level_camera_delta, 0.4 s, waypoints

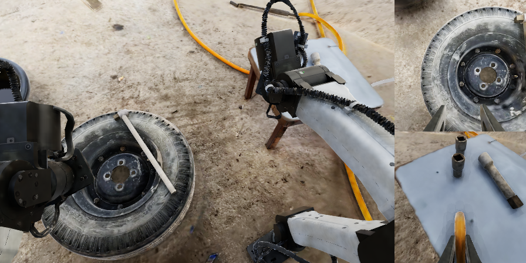R 220 436 418, 40 62 68, 89 -7 -45, 12. L -258 430 165, -30 87 39, 84 5 54, 41. Camera 668, -1 85 53, 100 1 0

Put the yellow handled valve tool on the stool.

R566493559509509506488 L500500500500500500501
